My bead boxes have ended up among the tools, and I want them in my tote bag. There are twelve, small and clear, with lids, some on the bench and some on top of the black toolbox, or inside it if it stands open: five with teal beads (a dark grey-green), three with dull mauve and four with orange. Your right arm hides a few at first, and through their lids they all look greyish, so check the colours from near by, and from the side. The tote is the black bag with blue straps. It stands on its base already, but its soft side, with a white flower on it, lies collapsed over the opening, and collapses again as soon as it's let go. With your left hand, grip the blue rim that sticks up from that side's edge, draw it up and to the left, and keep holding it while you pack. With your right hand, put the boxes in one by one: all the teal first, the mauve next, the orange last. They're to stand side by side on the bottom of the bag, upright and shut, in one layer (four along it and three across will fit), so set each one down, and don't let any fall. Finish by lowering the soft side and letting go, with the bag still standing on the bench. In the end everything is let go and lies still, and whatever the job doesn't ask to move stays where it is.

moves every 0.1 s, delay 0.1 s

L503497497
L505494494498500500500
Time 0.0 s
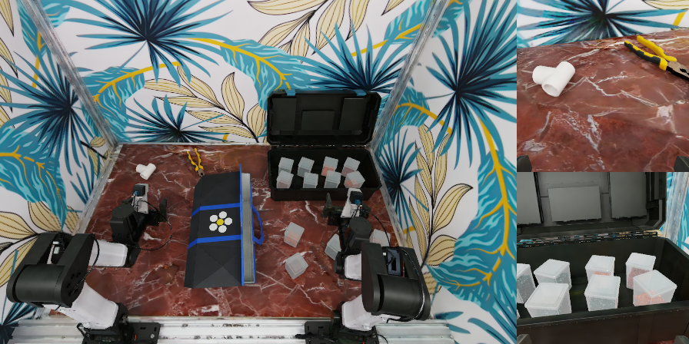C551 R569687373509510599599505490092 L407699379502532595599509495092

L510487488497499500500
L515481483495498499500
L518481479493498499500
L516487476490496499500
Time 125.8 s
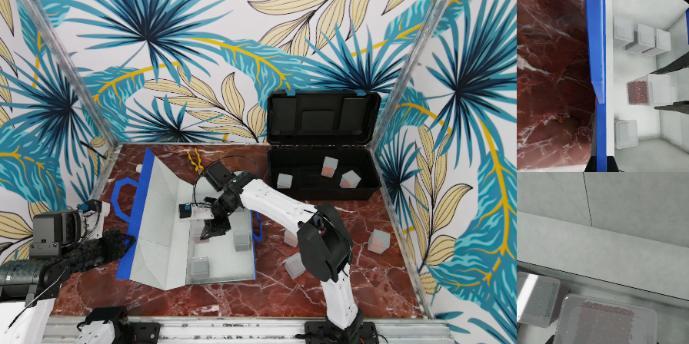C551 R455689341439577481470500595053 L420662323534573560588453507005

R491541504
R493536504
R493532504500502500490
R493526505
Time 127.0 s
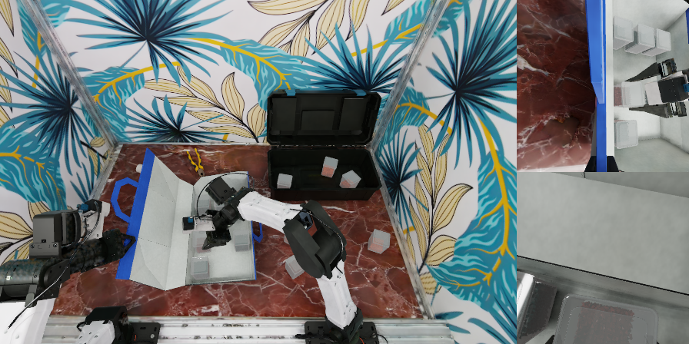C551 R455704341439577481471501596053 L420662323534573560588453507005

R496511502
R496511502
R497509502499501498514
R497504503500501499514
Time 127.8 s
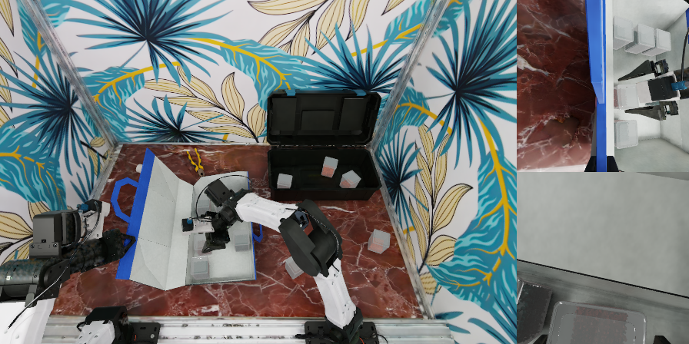C551 R454707341440577480471502596066 L420662323534573560588453507005

R502491501
R504483501
R509463501
R514446501
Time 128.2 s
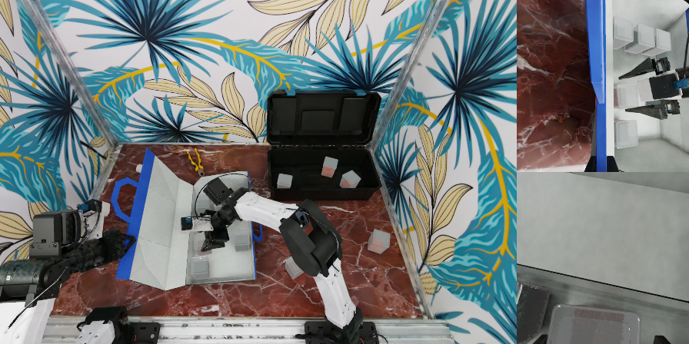C551 R453706342440578481472502596066 L420662323534573560588453507005

R529435499501499498500
R542430495502498497500
R553444490502497495500
R557462487501496493500
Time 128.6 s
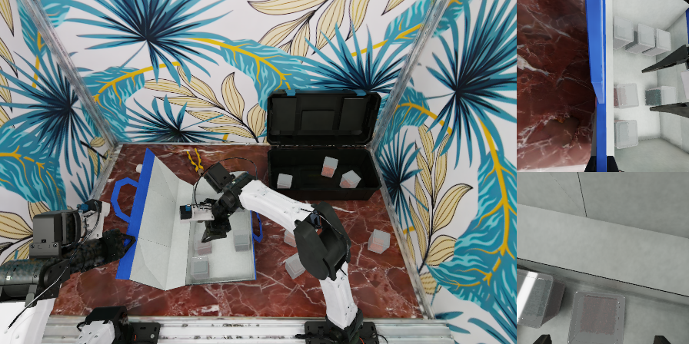C551 R457688343440578482471499596066 L420662323534573560588453507005

R557477483500494491500
R557488482501493491520
R558493481501493491520
R560495479502493491510
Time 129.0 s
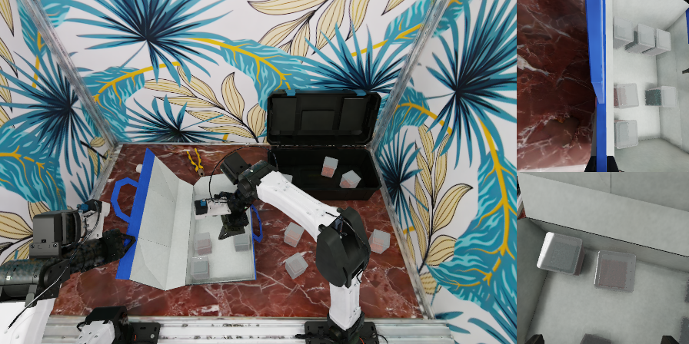C551 R471680341445581482468499595081 L420662323534573560588453507005

R559496479502493491500
R559498479502493491500
R558500479502493492500
R559502478501492491500
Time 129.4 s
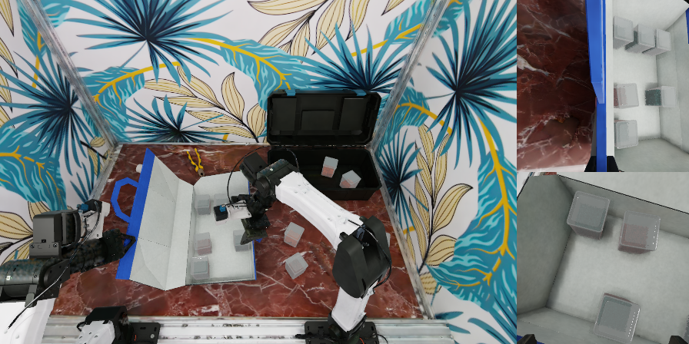C551 R486678337451586483464497593086 L420662323534573560588453507005

R558502477501492491500
R557502477501492491500
R557504476501492491500
R557505475501492492500
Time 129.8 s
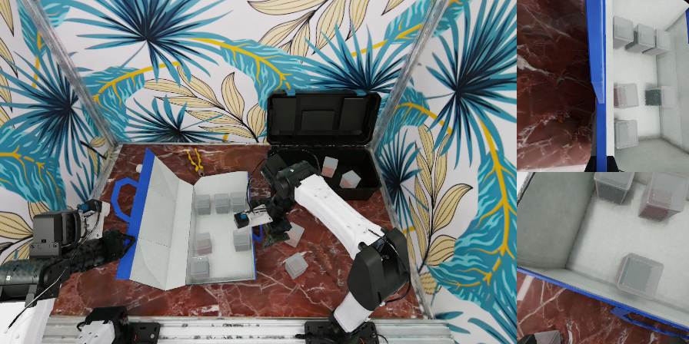C551 R499678335457589484460496591086 L420662323534573560588453507005

R557507475500492491500
R555513474500492491500
R552518474499491491500
R547521474498491492500
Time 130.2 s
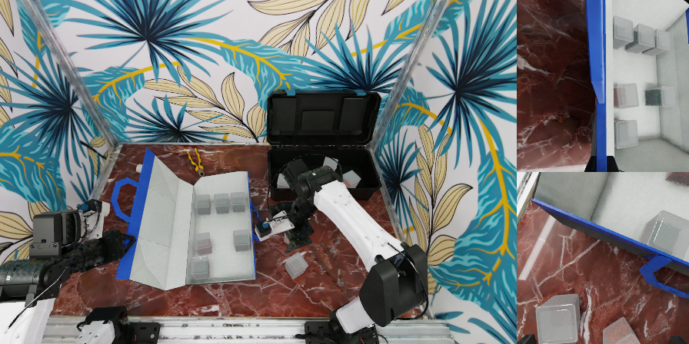C551 R516680331464592487455496589086 L420662323534573560588453507005

R536516479498493494500
R525517482498494496500
R518518483498495497500
R515520485497496497500
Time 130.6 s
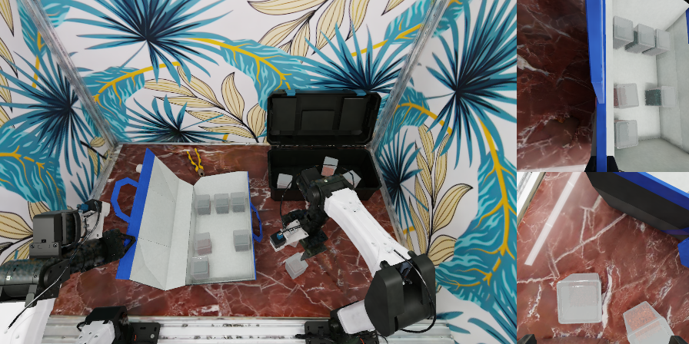C551 R525685328470594485451498587086 L420662323534573560588453507005

R514518488498497498500
R512514490499498498500
R511512490
R510510490
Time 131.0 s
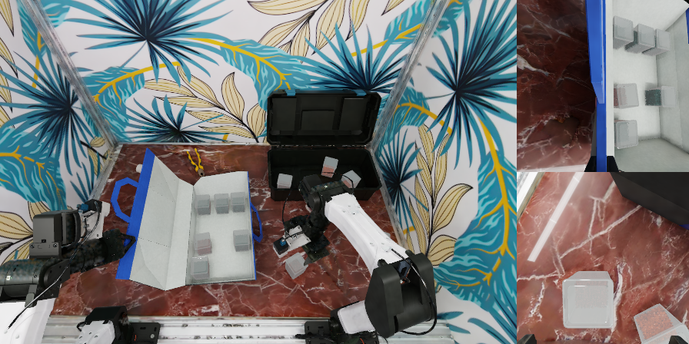C551 R527691327472595484449499586086 L420662323534573560588453507005

R510510490
R510510489498498499500
R510510488498498499500
R509507488497498499500
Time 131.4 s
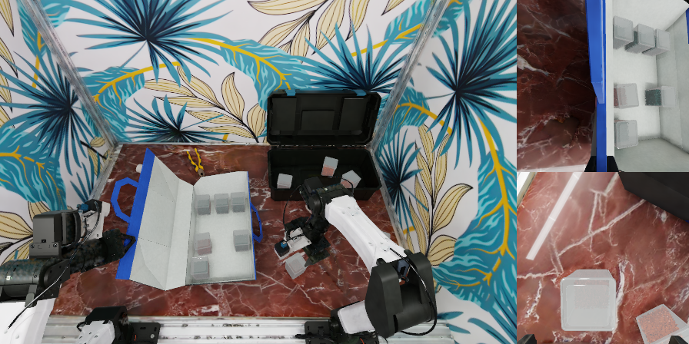C551 R528694327472595484449499586086 L420662323534573560588453507005

R508504488497499499500
R507502489497499499500
R507502488497499499500
R507502488497499499500
R507502488497499499500
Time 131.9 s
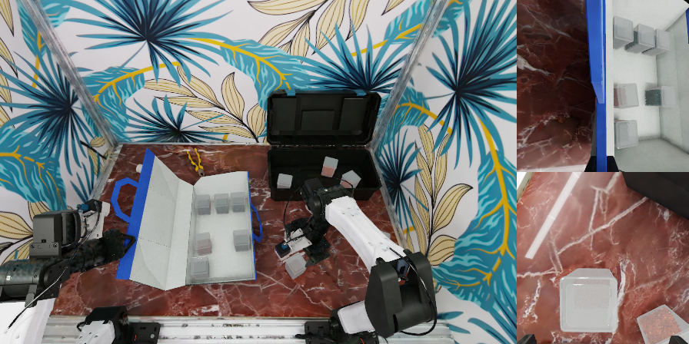C551 R529695327472595485448499585086 L420662323534573560588453507005

R506501489497500499500
R505500491
R503500493
R502500495
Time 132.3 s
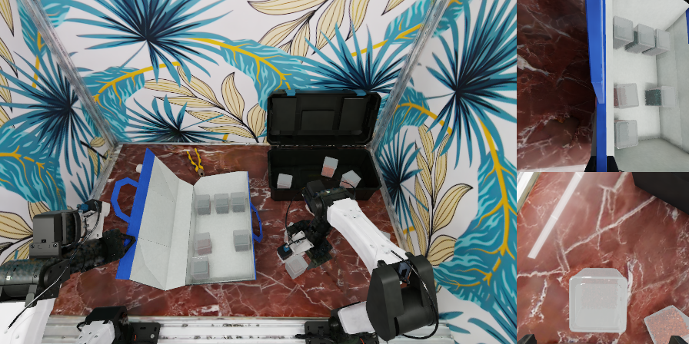C551 R530695325473595483448500585086 L420662323534573560588453507005

R501500497
hold
hold
hold
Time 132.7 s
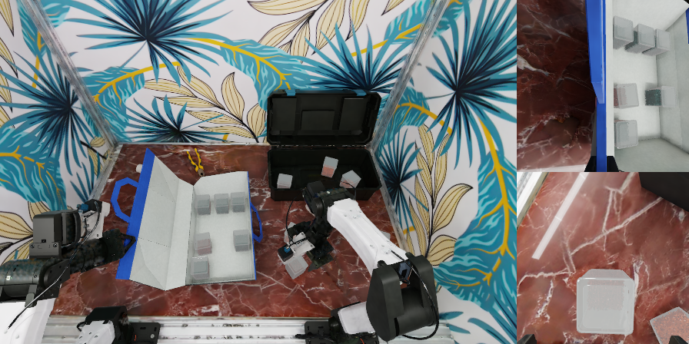C551 R530695324473595482448502585086 L420662323534573560588453507005

hold
R499505504502500500500
R497509508503500501500
R496517508504500501500
R495523510504500501500
R494527508503501501500
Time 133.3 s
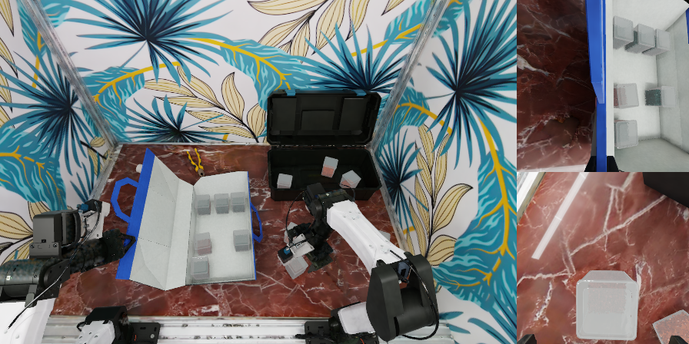C551 R531698324473595482448502585086 L420662323534573560588453507005

R493528507
R492527506
R492525505501501500500
R492520505
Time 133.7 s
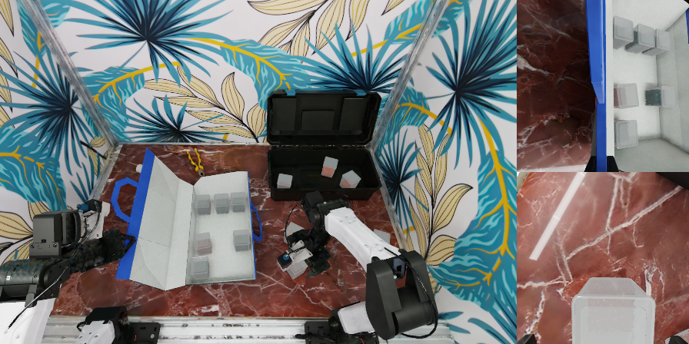C551 R531706323473595482448501586086 L420662323534573560588453507005

R492516505
R494512504501501500492
R494509504500501500492
R495507504500500500484
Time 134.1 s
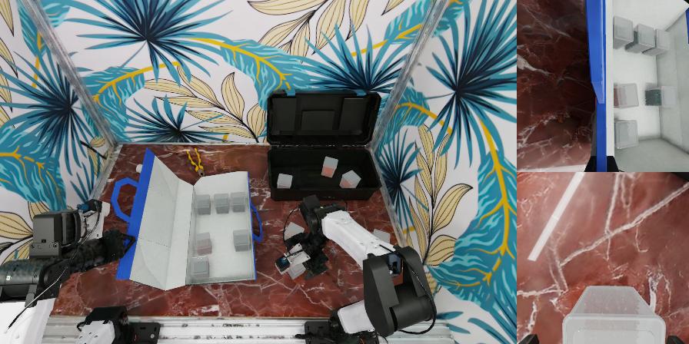C551 R530709323473595483448501586081 L420662323534573560588453507005

R495506503500500500488
R495505503500500500494
R496505502
R496504502
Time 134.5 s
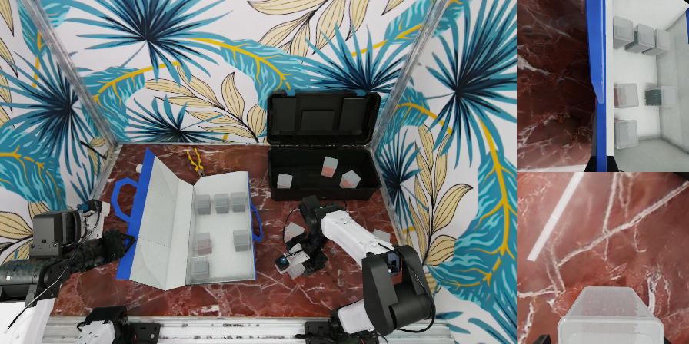C551 R529710323473595483448501586067 L420662323534573560588453507005

R497504502
R498502502500500500473
R499501501500500500473
R499500500500500500486
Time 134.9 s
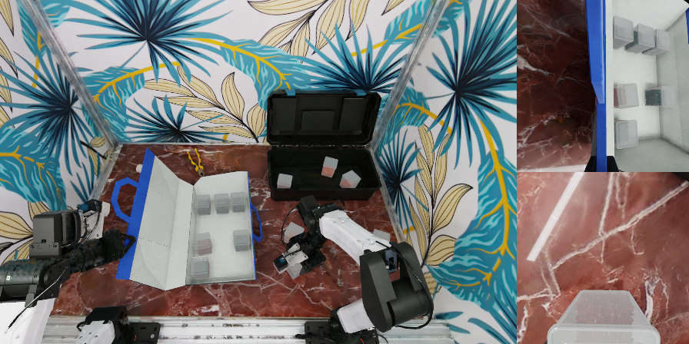C551 R529711323473595482448501586052 L420662323534573560588453507005

R499500500500500500491
R499500500500500500491
R499500500500500500491
R500490500
R500481500
R499458500502501502490
R499436501505502504490
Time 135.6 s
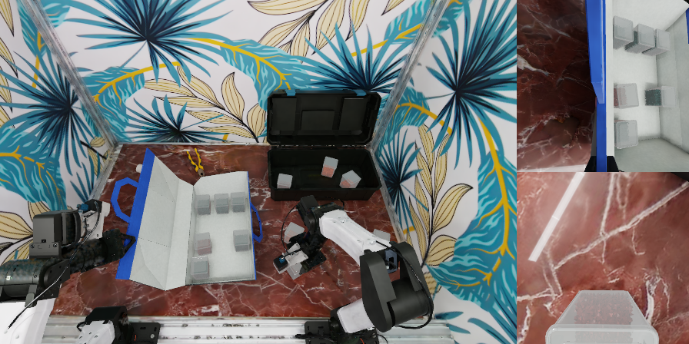C551 R529710323474595482449502586050 L420662323534573560588453507005

R496420500508504506490
R494416495507506507490
R483422490503509507490
R472428487501510507490
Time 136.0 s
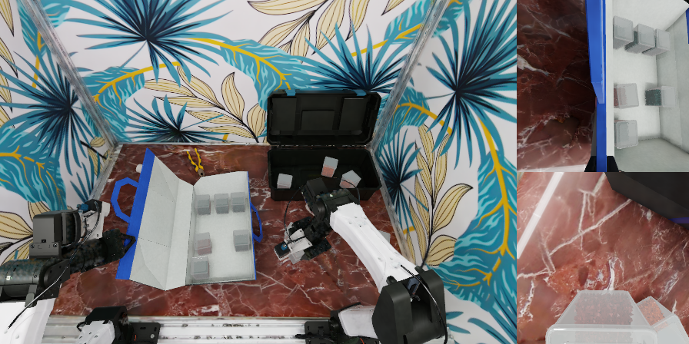C551 R527688327469595495452489587050 L420662323534573560588453507005

R462444487498511505490
R460458489497512504490
R461469493496514503490
R475481498496512501490
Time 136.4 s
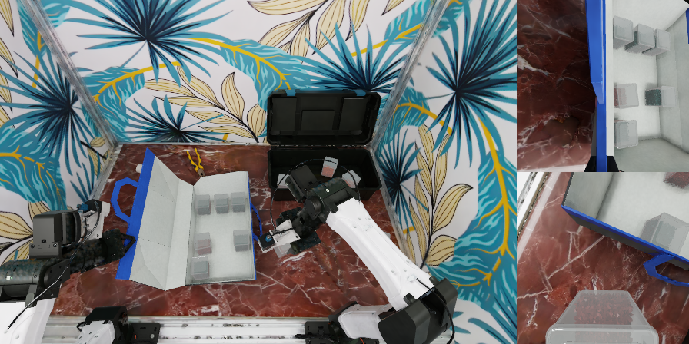C551 R515671324465594498457486589050 L420662323534573560588453507005

R474486502497513500490
R469488504498512500490
R458487503498512500490
R466487505500510502490
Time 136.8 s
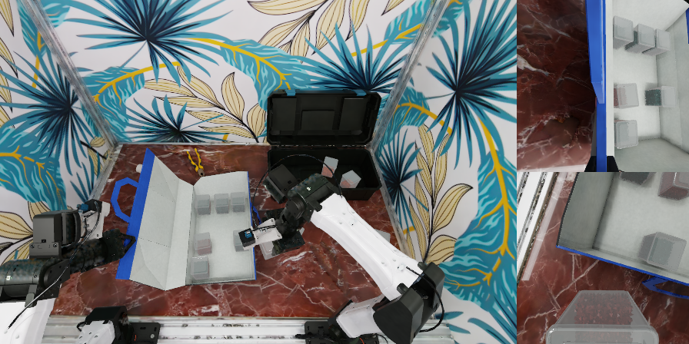C551 R505669322468595495465493593050 L420662323534573560588453507005

R465490508500511502490
R462491509500512502490
R453492508500512502490
R461493508500510503490
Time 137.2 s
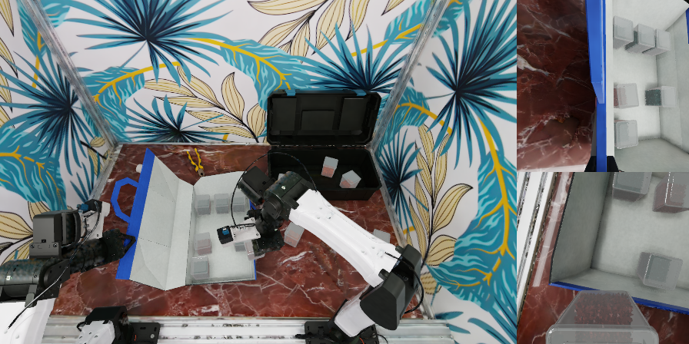C551 R494670322471595494472498596050 L420662323534573560588453507005

R463497509501511503490
R462501509501511503490
R457504509501511503490
R462503508501509504490
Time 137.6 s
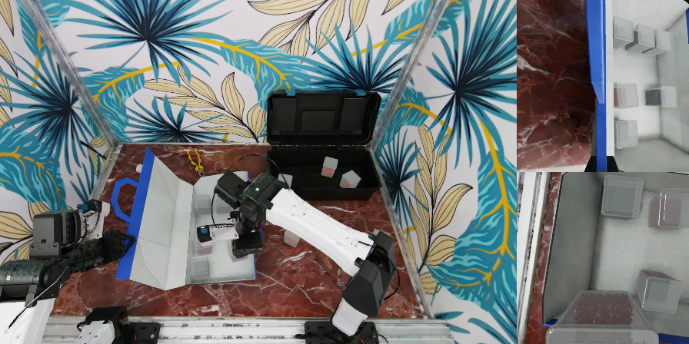C551 R484673322473596493480502598050 L420662323534573560588453507005

R471505510502508505490
R479504510503507506490
R482506509503506506490
R485510507502504505490
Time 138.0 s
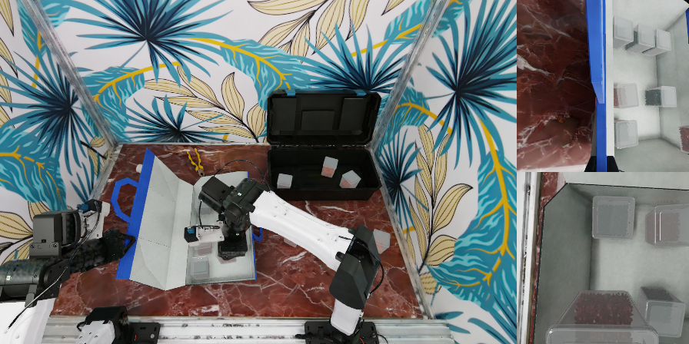C551 R477677322473596493486503599050 L420662323534573560588453507005

R486510506502503504490
R486507507503503504490
R486504507503502504490
R487504506503502504490
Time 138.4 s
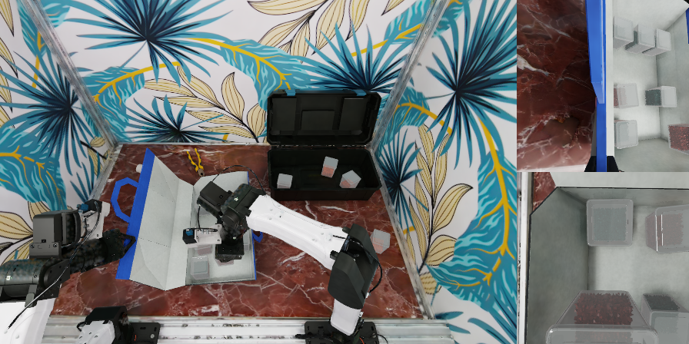C551 R475681322473596494490504599050 L420662323534573560588453507005

R489504506502502504490
R489505506502502504490
R490502506502501504490
R491500506503500504490
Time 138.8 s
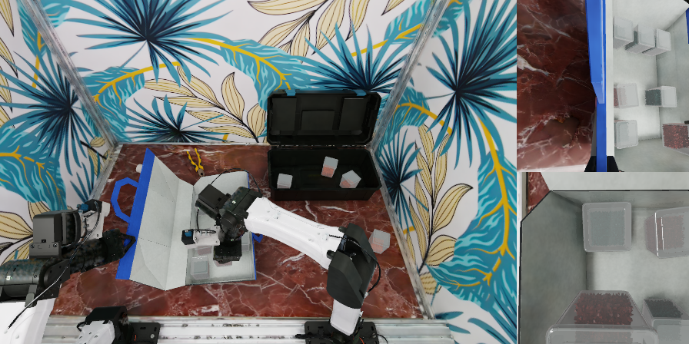C551 R474684323473596494492504600050 L420662323534573560588453507005

R492497505503500504490
R492496504503500503490
R493495504502500503490
R493495505502500504490
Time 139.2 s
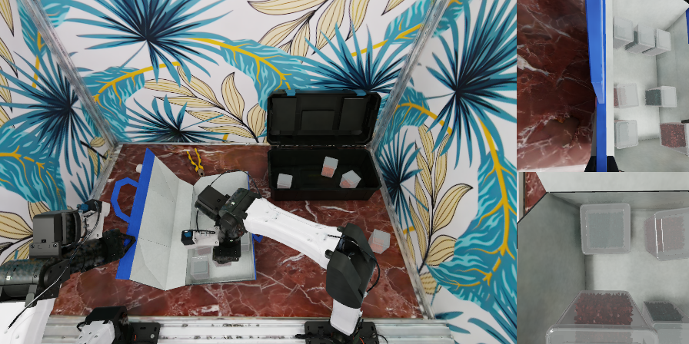C551 R473685323473596495493503600050 L420662323534573560588453507005

R494495505502500503490
R494496504502500503490
R496496503
R497497503
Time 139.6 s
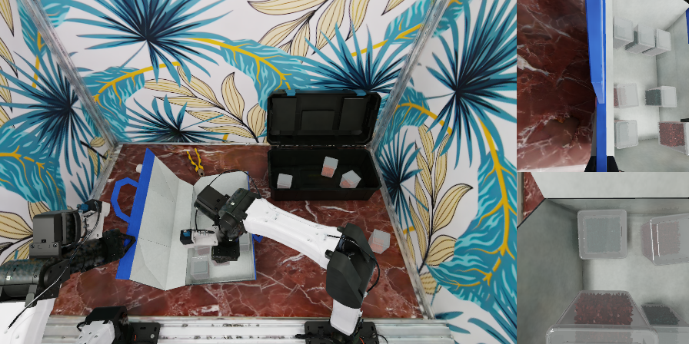C551 R472685323471596496492502600050 L420662323534573560588453507005

R499497502
R499497501
R499497501
R500498501
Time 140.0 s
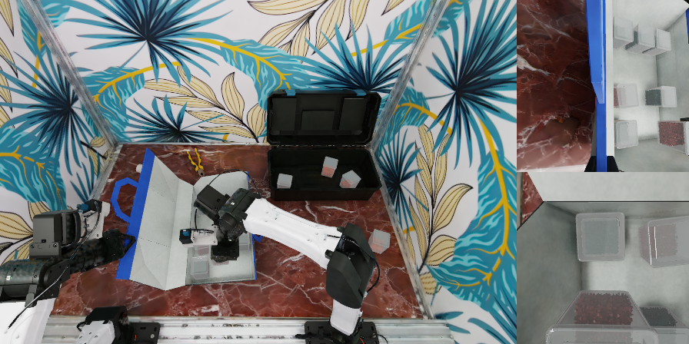C551 R472685323470595496492501600050 L420662323534573560588453507005

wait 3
R498503502501500501490
R495507504501500502490
R495516504
R498526503501500501490
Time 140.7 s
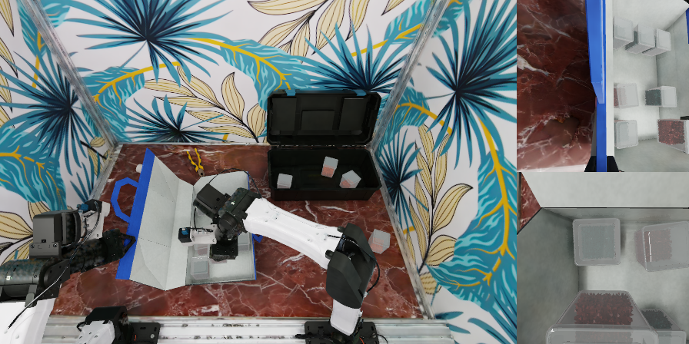C551 R471684324468595498492500600050 L420662323534573560588453507005

R501536501
R501539501
R500537501
R499537501
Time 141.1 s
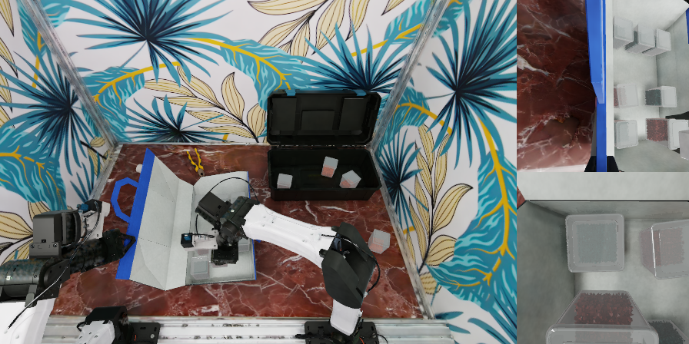C551 R470693324468595498492500600050 L420662323534573560588453507005

R501535500500499500490
R501532501
R502527500499499499490
R503523500
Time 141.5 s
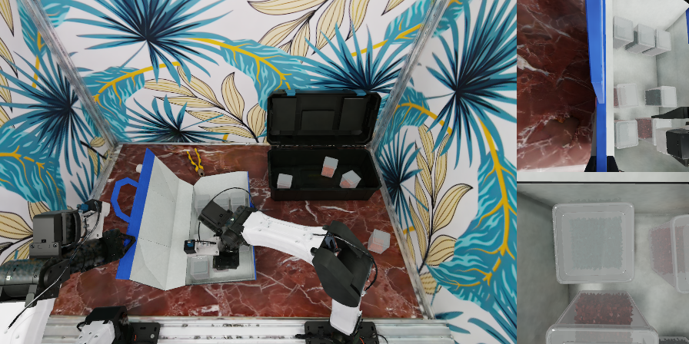C551 R470701324468595498492500600050 L420662323534573560588453507005

R504519499
R505517498
R505514498
R505513497498500498490
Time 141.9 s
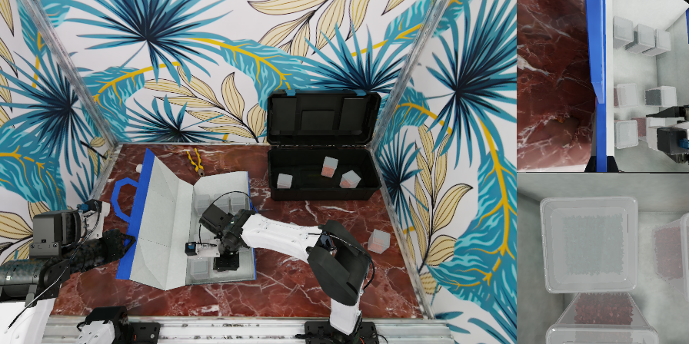C551 R470705324468595498492499600050 L420662323534573560588453507005

R506511497498500498508
R506511497498500497500
R506510497498500497500
R507510497498500497500
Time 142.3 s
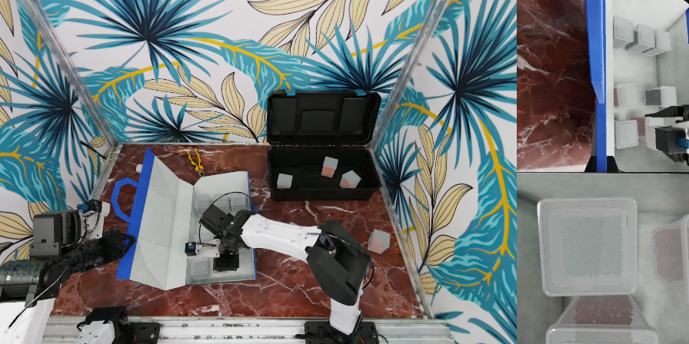C551 R470706324468595498492499600050 L420662323534573560588453507005

R506509497
R505506498499500498514
R502502499499500500511
R501501500500500500506
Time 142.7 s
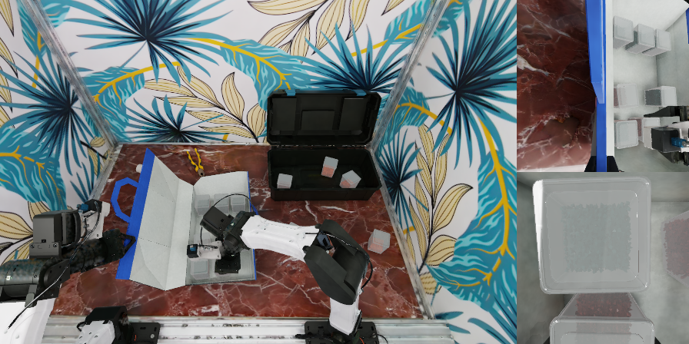C551 R471708324470595497492501600059 L420662323534573560588453507005

hold
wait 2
R501491499
R502481499
R504460500500501501500
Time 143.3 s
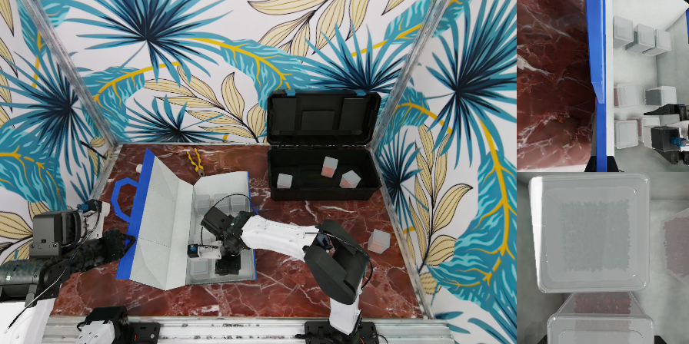C551 R472708324470595497493501600062 L420662323534573560588453507005

R505438502500502502500
R512424513501504505500
R522421521501506506500
R531442525500506504500
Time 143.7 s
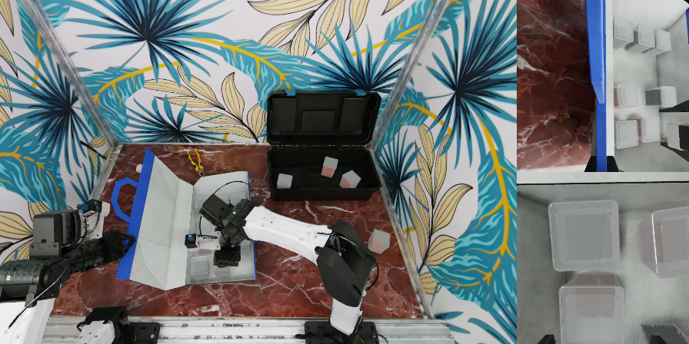C551 R472697326469595498494500600062 L420662323534573560588453507005

R534461525499504502500
R532474523499502501500
R520480512
R517481515500499503506
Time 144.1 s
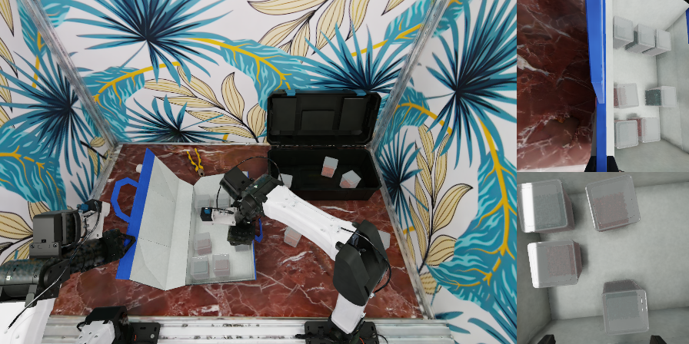C551 R483684338466594502504499600062 L420662323534573560588453507005

R518483520501499504506
R521483527501499505500
R517486523502500504500
R515489522501499504500
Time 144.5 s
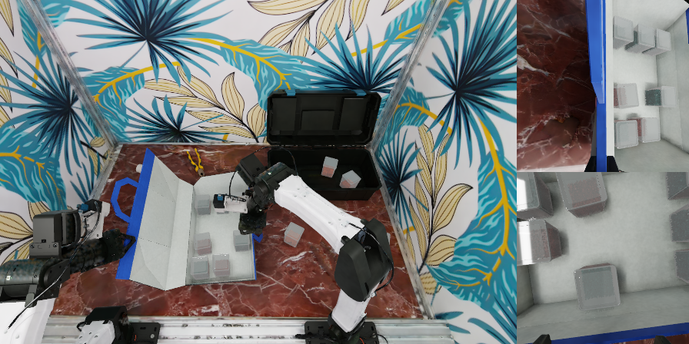C551 R490681347464593504507498600067 L420662323534573560588453507005

R514493523500498503500
R518494530500499504500
R515494524501499503500
R515494521501499503500
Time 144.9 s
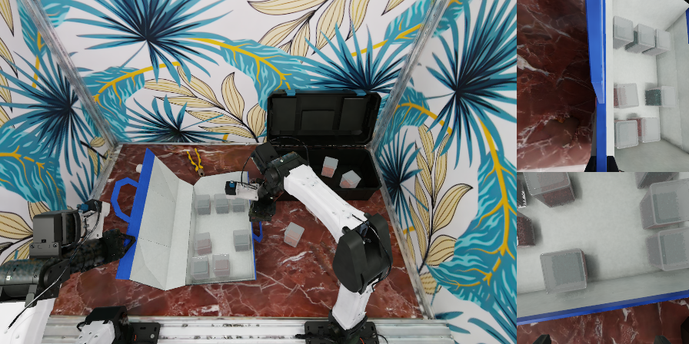C551 R496680356462592507509497600067 L420662323534573560588453507005

R514493523501498504500
R517492530501499505500
R515494524500500504500
R515495522500499503500
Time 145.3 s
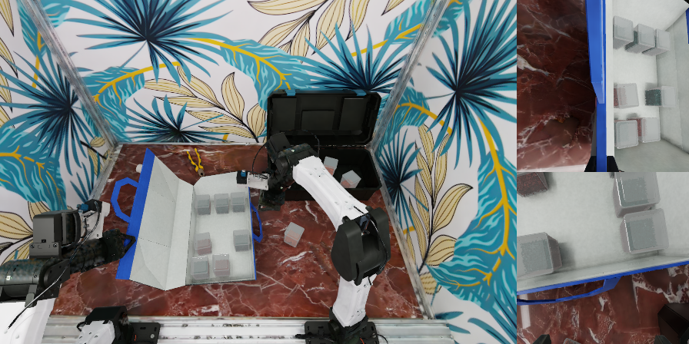C551 R503680366460591509511495599067 L420662323534573560588453507005

R515494523500499503500
R517493529501499504500
R515494522500500504500
R516496521500500503500
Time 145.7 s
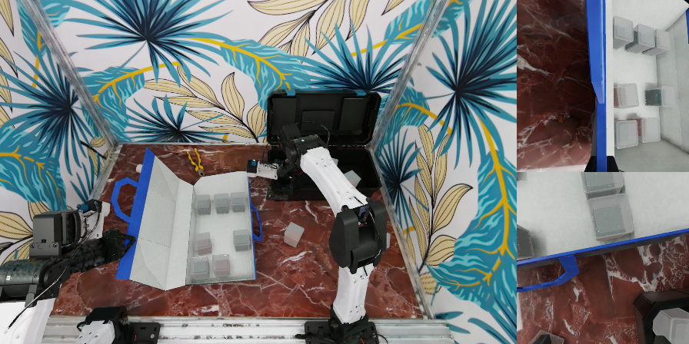C551 R509680375458590512513493599067 L420662323534573560588453507005

R515495522499499504500
R517495529500499504500
R513496521499499504500
R515500519498500503500
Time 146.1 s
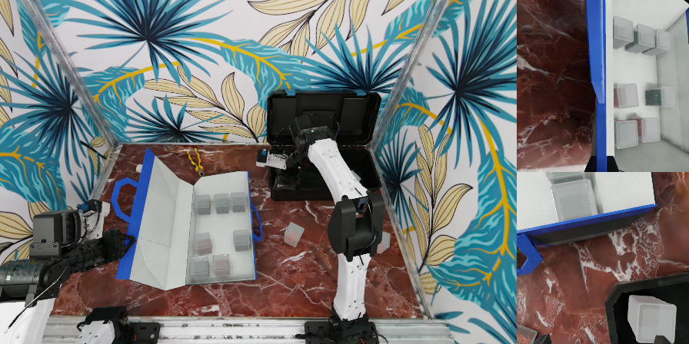C551 R516680385457589514515492598067 L420662323534573560588453507005

R514501520497500504500
R516502525498500504500
R519510526496501504500
R519515522493502503500
